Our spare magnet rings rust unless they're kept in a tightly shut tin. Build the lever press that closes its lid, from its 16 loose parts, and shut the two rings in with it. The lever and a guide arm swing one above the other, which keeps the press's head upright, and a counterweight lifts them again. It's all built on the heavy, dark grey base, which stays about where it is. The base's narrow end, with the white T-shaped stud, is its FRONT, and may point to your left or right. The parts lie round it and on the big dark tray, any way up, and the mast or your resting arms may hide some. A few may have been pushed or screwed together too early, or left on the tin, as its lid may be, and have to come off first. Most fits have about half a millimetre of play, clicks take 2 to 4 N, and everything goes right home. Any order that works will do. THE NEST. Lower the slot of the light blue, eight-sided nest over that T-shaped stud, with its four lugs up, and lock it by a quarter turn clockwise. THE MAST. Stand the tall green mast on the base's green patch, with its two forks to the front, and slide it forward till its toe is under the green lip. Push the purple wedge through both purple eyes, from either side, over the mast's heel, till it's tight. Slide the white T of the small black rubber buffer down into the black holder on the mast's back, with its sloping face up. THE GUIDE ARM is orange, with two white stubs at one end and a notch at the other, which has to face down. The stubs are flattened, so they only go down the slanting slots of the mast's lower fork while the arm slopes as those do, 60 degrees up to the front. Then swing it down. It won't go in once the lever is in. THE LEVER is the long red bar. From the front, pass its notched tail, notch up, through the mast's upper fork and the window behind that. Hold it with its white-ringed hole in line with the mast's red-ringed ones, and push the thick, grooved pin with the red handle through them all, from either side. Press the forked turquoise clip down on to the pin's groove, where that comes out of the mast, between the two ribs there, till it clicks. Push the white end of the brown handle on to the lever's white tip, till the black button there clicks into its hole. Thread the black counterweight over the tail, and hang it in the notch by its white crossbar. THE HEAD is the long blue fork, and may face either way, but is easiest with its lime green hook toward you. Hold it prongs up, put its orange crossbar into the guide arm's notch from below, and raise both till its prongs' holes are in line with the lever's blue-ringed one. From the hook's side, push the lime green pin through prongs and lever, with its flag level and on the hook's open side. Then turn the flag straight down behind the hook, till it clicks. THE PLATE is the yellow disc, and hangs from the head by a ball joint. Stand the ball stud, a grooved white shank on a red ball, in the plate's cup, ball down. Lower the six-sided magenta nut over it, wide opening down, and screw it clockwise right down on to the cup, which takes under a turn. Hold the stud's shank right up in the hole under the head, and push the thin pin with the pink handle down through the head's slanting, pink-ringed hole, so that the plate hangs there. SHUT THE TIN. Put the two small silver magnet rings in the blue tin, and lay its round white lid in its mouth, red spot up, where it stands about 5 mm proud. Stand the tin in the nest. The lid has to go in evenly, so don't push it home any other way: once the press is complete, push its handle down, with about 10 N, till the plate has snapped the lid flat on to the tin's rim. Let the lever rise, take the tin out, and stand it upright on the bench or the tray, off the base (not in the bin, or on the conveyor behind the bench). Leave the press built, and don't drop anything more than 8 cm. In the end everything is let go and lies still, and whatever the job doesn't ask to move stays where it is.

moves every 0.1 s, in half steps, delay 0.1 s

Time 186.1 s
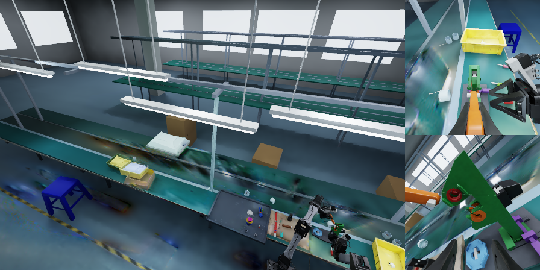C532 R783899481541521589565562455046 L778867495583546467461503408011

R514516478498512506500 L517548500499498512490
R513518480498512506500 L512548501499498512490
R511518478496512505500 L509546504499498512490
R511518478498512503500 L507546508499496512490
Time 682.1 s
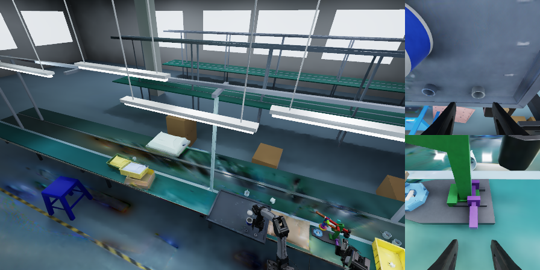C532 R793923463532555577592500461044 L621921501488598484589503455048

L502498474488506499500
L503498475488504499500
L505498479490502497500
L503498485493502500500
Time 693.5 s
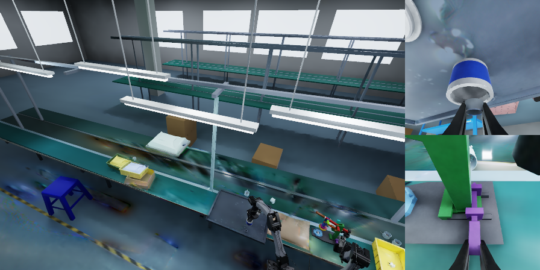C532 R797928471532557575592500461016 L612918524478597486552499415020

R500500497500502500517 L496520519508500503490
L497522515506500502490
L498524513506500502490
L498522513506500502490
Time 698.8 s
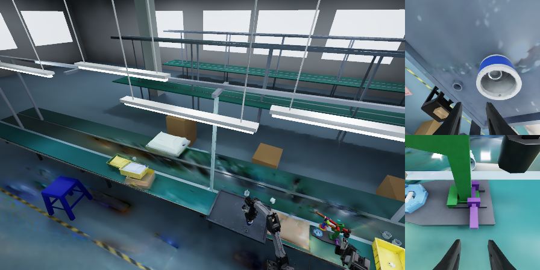C532 R793922463533557575592499460037 L607913519488598487585517549032

L490454487522438501500
L490456487522438501500
L491456486522438501500
L490454487522438501500
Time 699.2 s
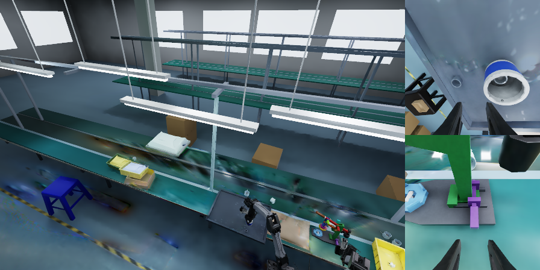C532 R793923463533557575592499460037 L606914517490599488569516571033

L490452487522438501500
L491454486522438501500
L491456486520438500500
L492456487520438500500
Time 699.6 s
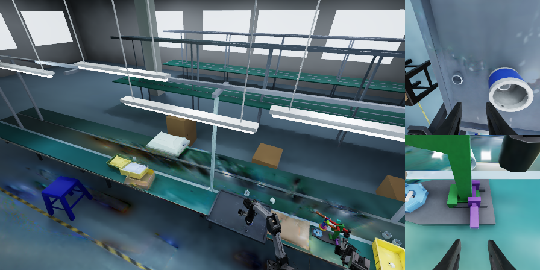C532 R793923463533557575592499460037 L605914515492599489547513587033

L491456488520438500500
L491458486520438500500
L491456486520438500500
L491458486520438500500
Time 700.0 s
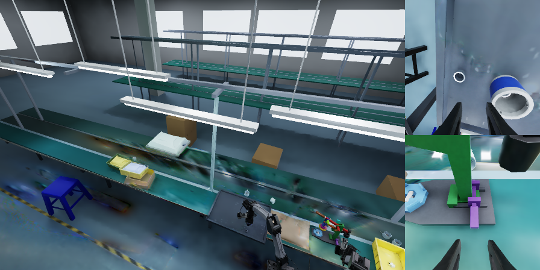C532 R793923463533557575592499460037 L604915513494599491522511597033

L490458487520438500500
L491460488520438500500
L491460488517438500500
L491460488517438500500
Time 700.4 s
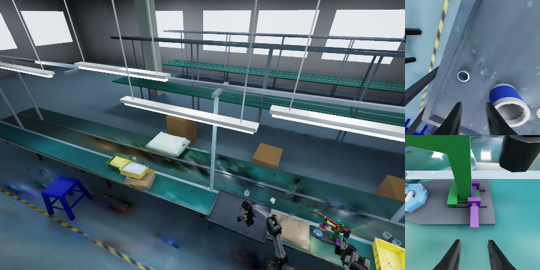C532 R793923463533557575592499460037 L603915511496600493495507600033

L491462488517438500500
L492464487518438499500
L491464486518438499500
L491464488518438499500
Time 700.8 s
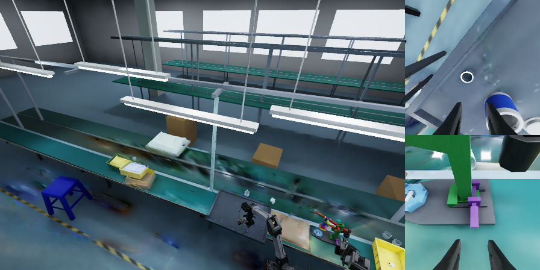C532 R793923463533557575592499460037 L603917509497600494468505595033

L490468490517438500500
L492470491517440500500
L492474491516442499500
L490476493516444499500
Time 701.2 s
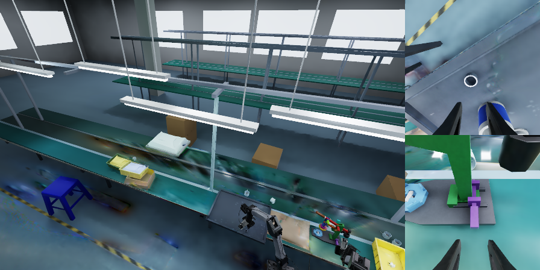C532 R793923463533557575592499460037 L602919508499600496444503583033

L489478494516450499500
L492478494516458499500
L494476495514466501500
L494470498514474501500
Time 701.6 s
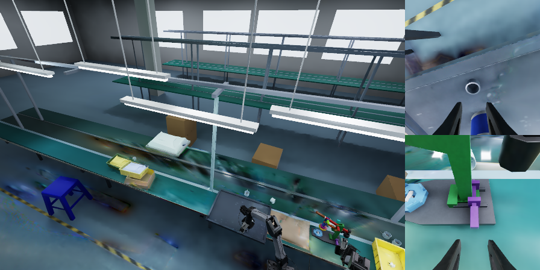C532 R793923463533557575592499460037 L602923506500600497428502569033

L494468498513478500500
L495468496513482500500
L496472492510484500500
L496470492510486500500
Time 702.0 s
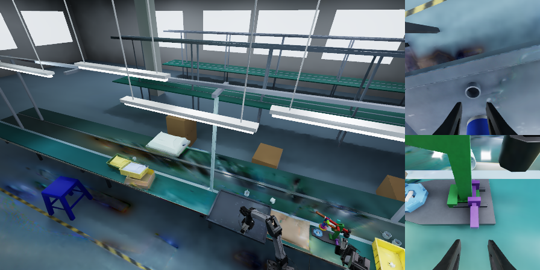C532 R793923463533557575592499460037 L602925506500600498423501564033

L495464496510490500500
L494460498510492500500
L495460496510492500500
L495458496510492500500
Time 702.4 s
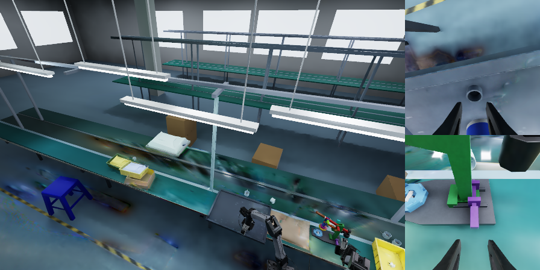C532 R793923463533557575592499460037 L602926506500600498421501562033

L495458496510494500500
L498464496507494500500
L501476496
L506490495
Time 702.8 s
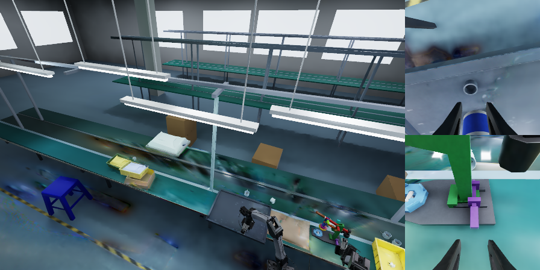C532 R793923463533557575592499460037 L600921506499600503420497559033

L508500493
L505502494
L504502495
hold
